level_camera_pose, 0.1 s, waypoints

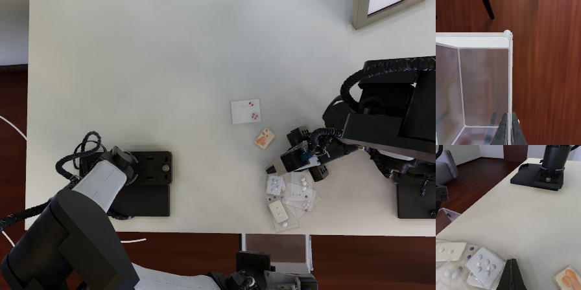R -3 695 -11, -86 33 -39, -41 0 91, 0. L -14 739 -215, 31 95 -1, 1 -1 -100, 3. Camera 709, -16 99 5, 99 16 0
R499674247414533461459500591000 L497685196531595499501499400003

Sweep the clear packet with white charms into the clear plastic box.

R499677246414538466464501593000 L496685197530595502501501400000
